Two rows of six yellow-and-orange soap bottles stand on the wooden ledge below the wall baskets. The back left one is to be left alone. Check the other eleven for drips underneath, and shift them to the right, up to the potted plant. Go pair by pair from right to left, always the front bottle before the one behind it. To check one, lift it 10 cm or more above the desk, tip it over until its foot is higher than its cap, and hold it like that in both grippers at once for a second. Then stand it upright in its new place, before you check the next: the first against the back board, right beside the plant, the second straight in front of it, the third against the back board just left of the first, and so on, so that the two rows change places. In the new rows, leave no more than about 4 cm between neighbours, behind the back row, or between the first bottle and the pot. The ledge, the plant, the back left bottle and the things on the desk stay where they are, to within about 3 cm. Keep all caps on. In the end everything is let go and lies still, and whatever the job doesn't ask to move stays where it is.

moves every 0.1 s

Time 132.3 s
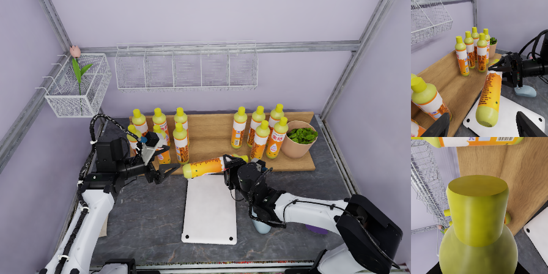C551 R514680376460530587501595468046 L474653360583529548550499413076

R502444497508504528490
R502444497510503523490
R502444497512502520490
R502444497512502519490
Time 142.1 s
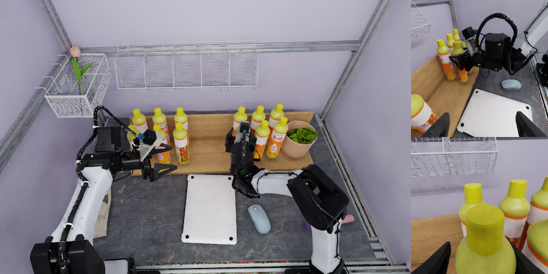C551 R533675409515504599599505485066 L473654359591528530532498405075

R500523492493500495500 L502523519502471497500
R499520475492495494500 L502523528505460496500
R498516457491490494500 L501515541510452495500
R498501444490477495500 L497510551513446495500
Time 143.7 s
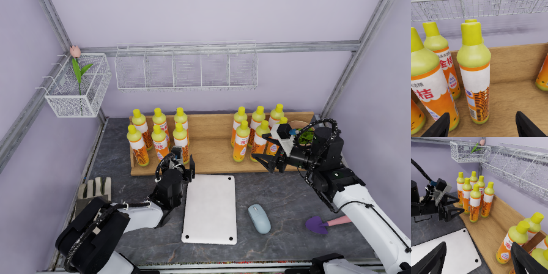C551 R537646366416522550549492587076 L475682382505516599600503494075

R494527482485490498500 L499488500505497497500
R496523488487494498500 L500490500504498498500
R497520491489496498500 L500493500502499499500
R498518493489497498500 L500496501
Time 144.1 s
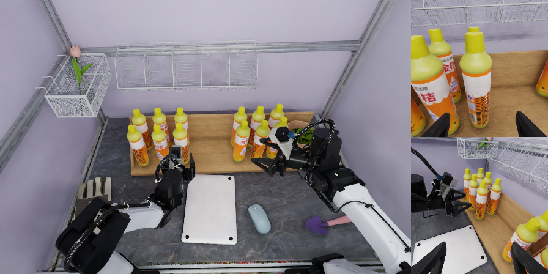C551 R536648364414524545545495589076 L475680382504513599600502496075

R498517493489497499500
R498516494490497499500
R499512495493498499500
R499507496495499499500
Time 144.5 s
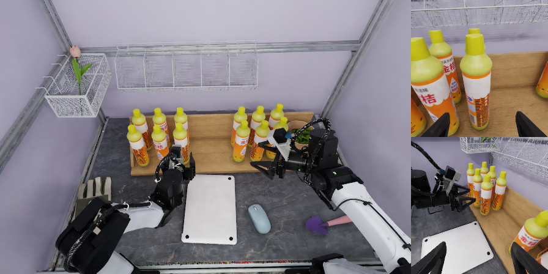C551 R536652362413528541543501590076 L475679382503513599600501496075

R500503498
hold
hold
hold
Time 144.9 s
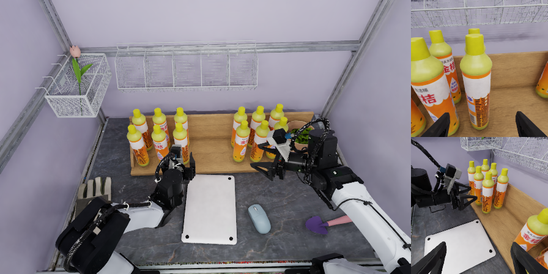C551 R536653362413529540543503590076 L475679382503513599600501496075

hold
L500503503500499500500
L500505507
L500508523500496500500
L500512538500494500500
L496511551500491500500
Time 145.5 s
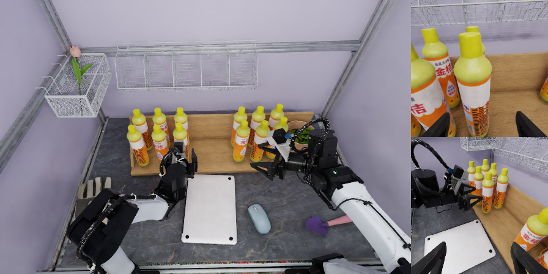C551 R536653362413529540543503590076 L476681390500514599600502499075

L492508554501490500500
L492504541501492499500
L493505528500494500500
L495509512499496501500
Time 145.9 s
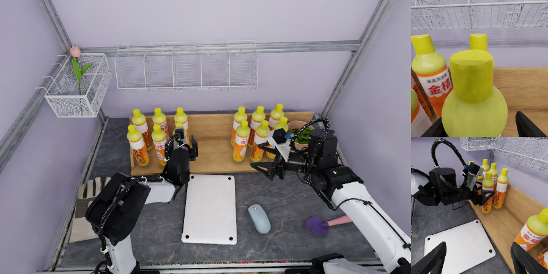C551 R536653362413529540543503590076 L475679403494510599600500506075

L496512506498498501500
L496515503497498502500
L496514502497498502500
L496514502497498502460
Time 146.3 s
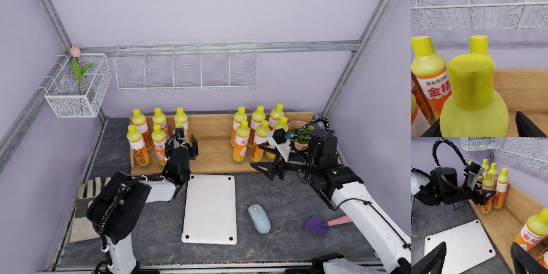C551 R536653362413529540543503590076 L475680404492510599600500508066

L497514502497498502460
L497512502497499501460
L499511501497500501460
L499509500498500501460
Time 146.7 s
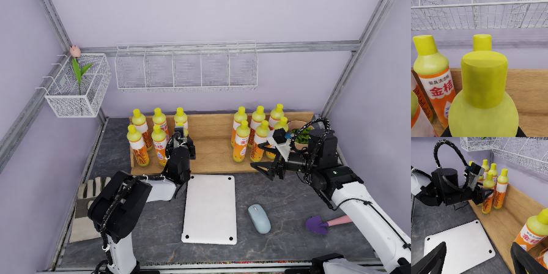C551 R536653362413529540543502590076 L474680404491510599600500509046

L499506499498500501460
L499491499500500502460
L500476499501501502490
L500468499
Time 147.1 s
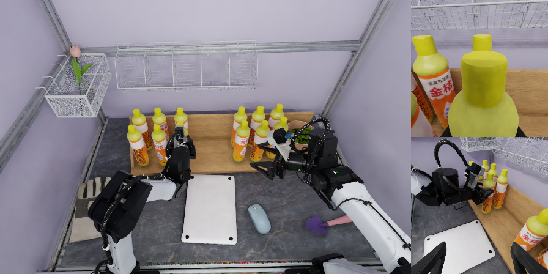C551 R536653362413529540543502590076 L474680404491510599600500509046

L499460497
L500461484503501499490
L502461472505500496490
L512461452508504481490
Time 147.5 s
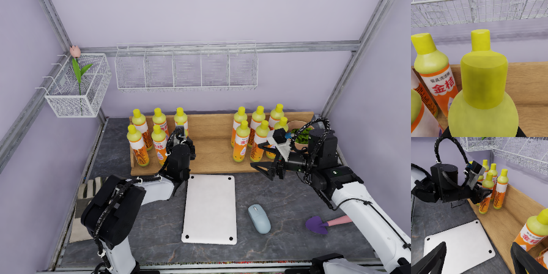C551 R536653362413529540543502590076 L474680401491518598600504508046

L521460436510507466490
L537458429507515447490
L548457430504520433490
L551456447498521424490
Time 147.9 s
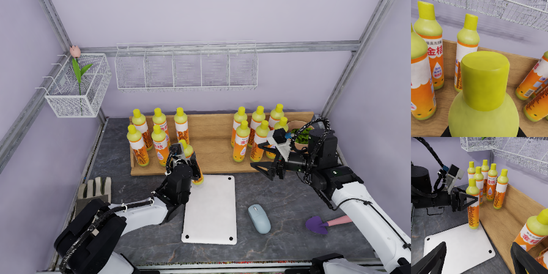C551 R536653362413529540543502590076 L484680379511524597595468497046

L550454462493520420490
L538451481490511418490
L526450490488504417490
L516448494487497418490
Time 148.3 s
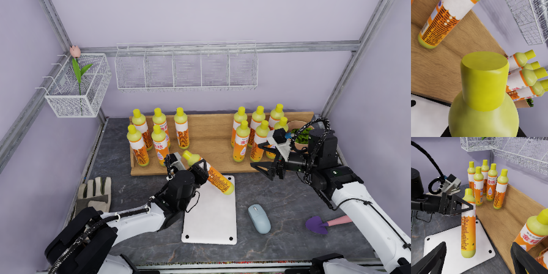C551 R536653362413529540543502590076 L494682372533530590557418506046

L511444497488492417490
L507442499491491426490
L505441500495491435490
L505441500502494451490
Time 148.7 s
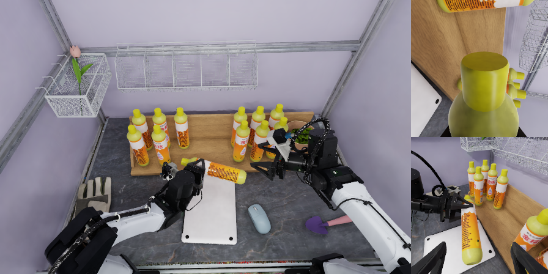C551 R536653362413529540543502590076 L495683372535530588511405528046

L505441500507496463490
L505441500511498472490
L505441500513500477490
L504441501514500480490
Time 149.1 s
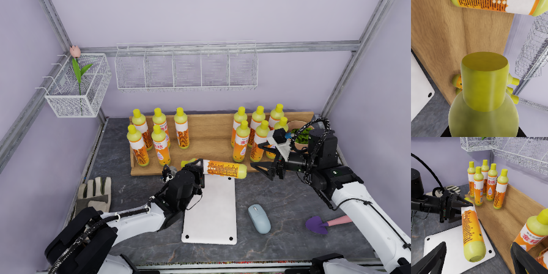C551 R536653362413529540543502590076 L495683372535530589494406534046

L504441500515500481490
L504442500515501483490
L503447501514500485490
L504457502513500488490
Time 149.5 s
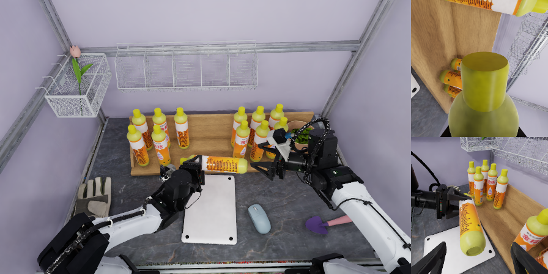C551 R536653362413529540543502590076 L495675372537522590485406529046

L504469503510500491490
L504479503507500494490
L503485502505501496490
L503489502504500497490
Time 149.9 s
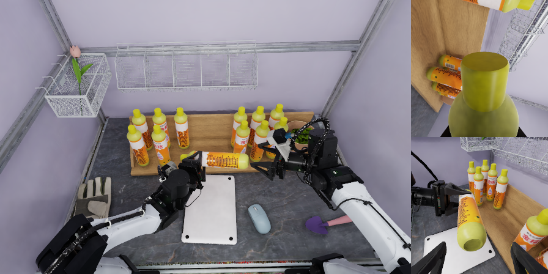C551 R536653362413529541543502590076 L495670372538515591480405524046

L502492502503500499490
L502495502
L501498502
hold
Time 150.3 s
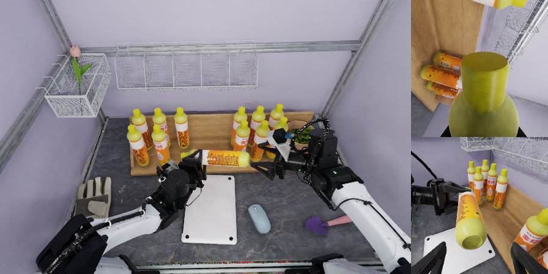C551 R536653362413529541543502590076 L496668372538512592478405522046

hold
L500503501
L500504500
L500504500
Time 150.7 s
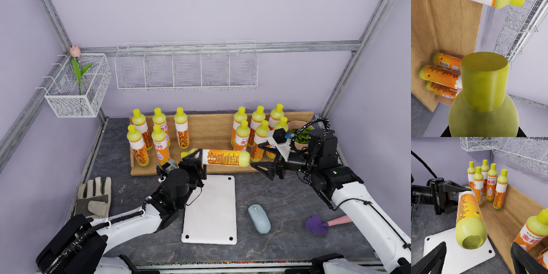C551 R536653362413529541543502590076 L496667372538511592478405521046

L500504500
R497503499500499500500 L500504500
R494506499 L500504500
R482512502500494500500 L500503500
R469519503500490500500 L500503500
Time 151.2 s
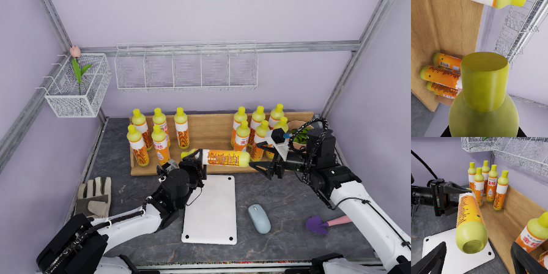C551 R535652363413528540542501591076 L496668372538512592479405521046

R459523505499487500500
R457519506500486501500
R468508505502489501500
R478497504504492502500
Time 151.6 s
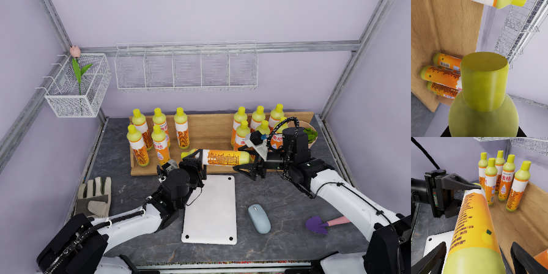C551 R522662365409532527530505595076 L496668373538512592479405521046

R489491499504494503460
R493492497503495503460
R495496496502496502475
R497497498502498501490 L501502499
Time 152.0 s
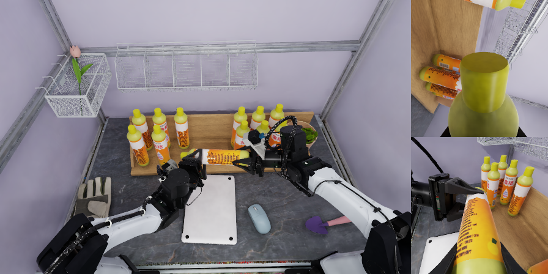C551 R520661365408530525527503596042 L496668373537512592478405521046

R497497498502498501492 L501502499
R497497498502498501492 L501502499
R497497498502498501492 L501502499
R497497499 L501502499
R498497499 L501502499
R498497499 L501502499
R498497498 L501502499
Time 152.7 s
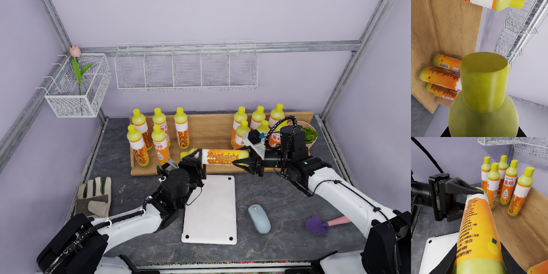C551 R520661365408530525527503596042 L495668373537512592478405521046

R498497498 L501502499
R498497498 L501502499
R498497498 L501502499
R498497499 L501502499
R498497499 L501502499
R498497499 L501502499
R499497499 L501501499
R499497499501499501535 L501502499
R499497498501499501535 L501502499
R501500500499501500522
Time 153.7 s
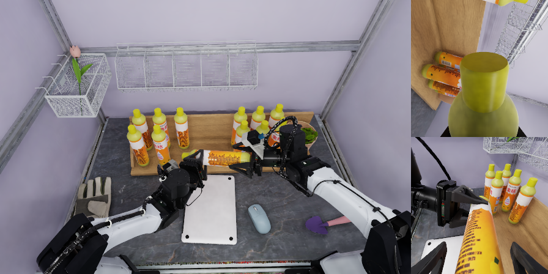C551 R518658364406526522522498597076 L497668372540513591480405523046

R506508503495504498500 L497499501
R507510503493505497500 L495498502501497499490
R506510503493504497500 L495497502501497499490
R508509502494504498500 L496498502
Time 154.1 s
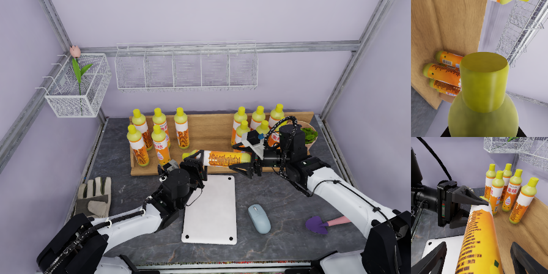C551 R518658364406526522522499597076 L497669372540513590480405523046

R509506501495504498500 L496498502
R524499497497503499500 L497498502505499509490
R538493491497502499500 L498498501509501519490
R549487486499503500500 L500498501516502535490
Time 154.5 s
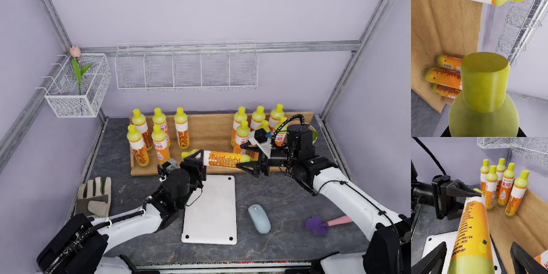C551 R526658365408528527528501596076 L496669372539513591490402519046

R549485480499503500500 L501498501521503548490
R531491480499504500500 L503498501525504557490
R516499483498506500500 L504497501526504563490
R503506488497507500500 L505496505527504565490
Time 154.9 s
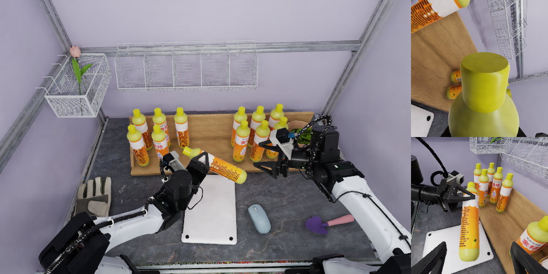C551 R537652361410527534535498594076 L497670372537515592542409498046

R500513494495510500500 L506494510528504566490
R498511500496509500500 L511492527528504567490
R499507502498508500500 L516489542529505567490
R500504503499506500500 L520486556527505560490
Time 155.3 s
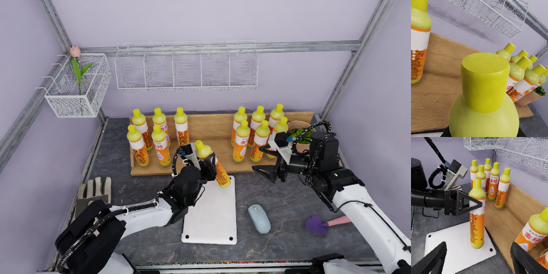C551 R537654360413529539541501591076 L501674379533518593587456477046

R500504502499504500500 L520485563525504554490
R500504500 L520486566519502539490
R500505499 L522488565514502526490
R500504499 L523490564509502514490
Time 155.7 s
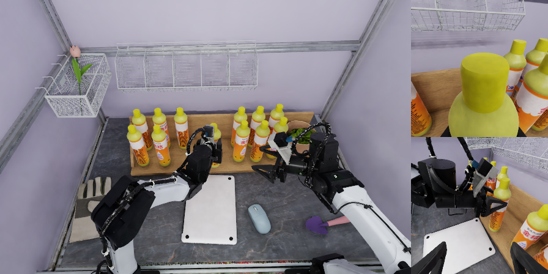C551 R537655361414529541544502590076 L508674400528515595596495473046

R499502499 L522493563506502508490
L519496560504502505490
L517500556501502504490
L512508541500502504490
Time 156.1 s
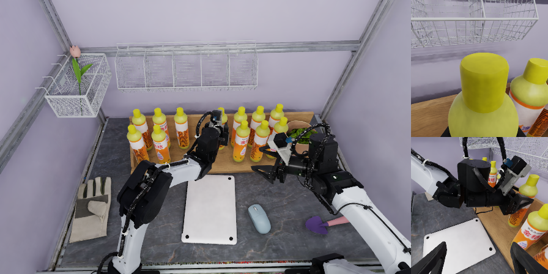C551 R537655361414529542544502590076 L514673419527511596596498473046

L509514528499502504490
L505517513498502505490
L503515507499502504490
L501506505500502503490
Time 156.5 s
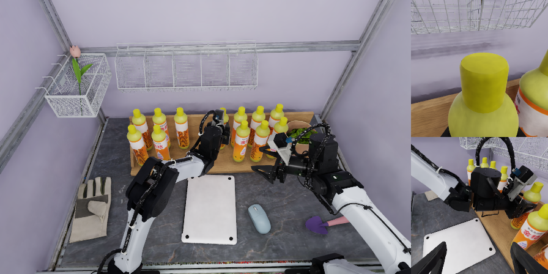C551 R537655361414529542544502590076 L515680423527514595596499473046

L501498504501502502490
L501496504
L501496504
L500496504
L500496504
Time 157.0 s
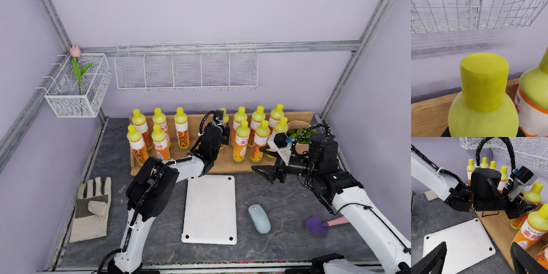C551 R537655361414529542544502590076 L516680423528514595596500472046

L500496504
L500497504
L500498502
hold
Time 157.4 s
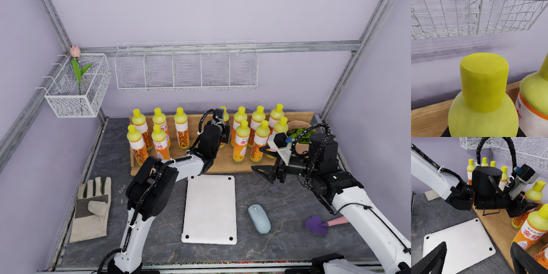C551 R537655361414529542544502590076 L516678424529512595596501471046

hold
hold
hold
hold
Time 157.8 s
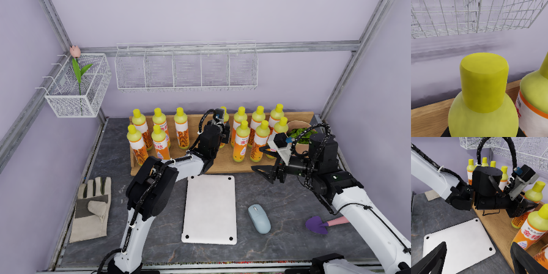C551 R537655361414529542544502590076 L516679424529513595596501471046

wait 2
L500502500
L500505500
L500510500
L500515500
L500512500501500500521
L499512499500500500521
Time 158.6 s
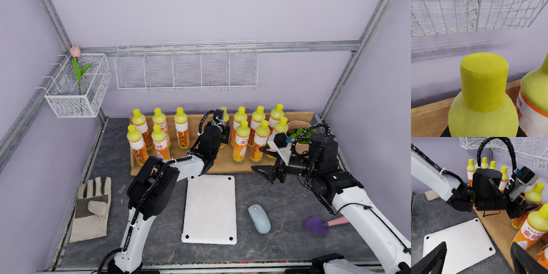C551 R537655361414529542544502590076 L516678425529510595596500471056

L499513499499500500519
L499525498495500503500
L498535494491500506500
L497540492489500507500
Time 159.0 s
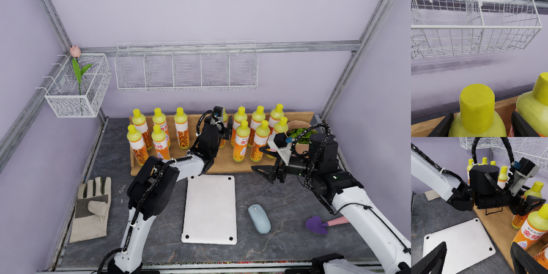C551 R537655361414529542544502590076 L516672425529502596596498471066

L492541476489500507500
L487541461489500507500
L476535455490496506500
L471516457493492504500
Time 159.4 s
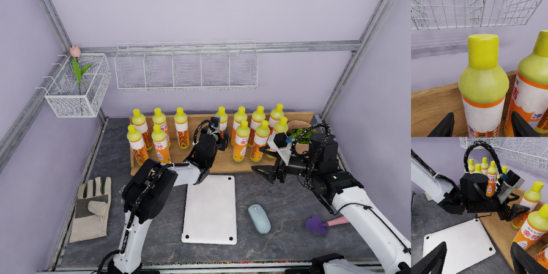C551 R537655361414529542544502590076 L511681416528509596596500472066

L453506466496482502507
L434508473496474502507
L420516478494467502500
L414523479492465502500
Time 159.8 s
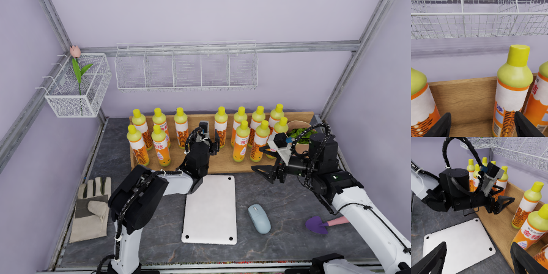C551 R537655361414529542544502590076 L496677409508506600600499492072

L427524483492470503500
L442522485492476503500
L464521487492485503500
L479522488492491503500
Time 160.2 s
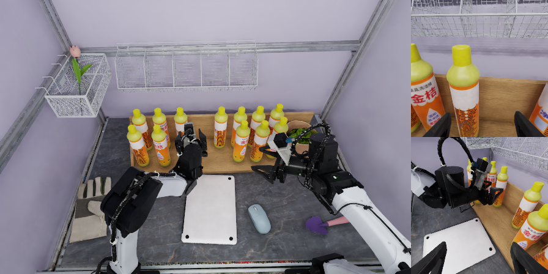C551 R537655361414529542544502590076 L482677407486506599599497514072

L486523490492495504500
L488524490491496504500
L490525491491497505500
L491525491491498505500
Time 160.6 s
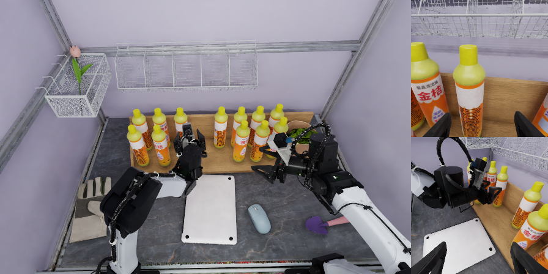C551 R537655361414529542544502590076 L480678406484506598599497516072

L492523492491498505500
L495517495493499504500
L497510497495499503500
L499506499497500502500
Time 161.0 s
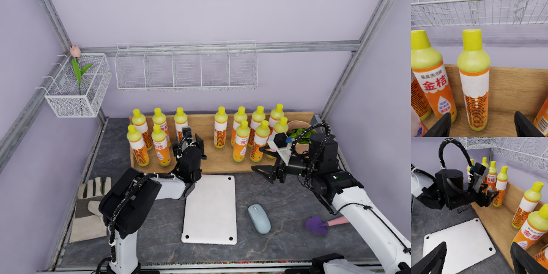C551 R537655361414529542544502590076 L479682405482511598598501518072

L499504499
L500503500
hold
hold
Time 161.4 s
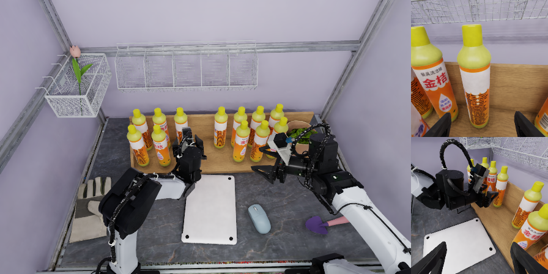C551 R537655361414529542544502590076 L478683405482513598598502518072

hold
L499499504
L498499507500499499500
L494499523500497499500
L491500537501495499500
L489501551501493499500
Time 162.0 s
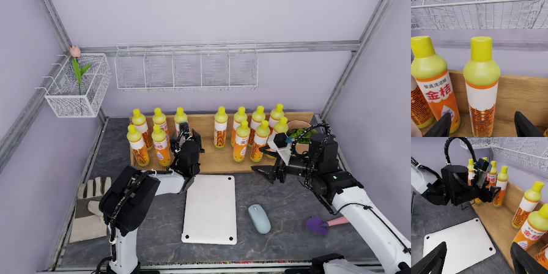C551 R537655361414529542544502590076 L476680409478511597598500522072

L488513554498493501500
L493520541496495502500
L497519528496497502500
L502517514496499502500
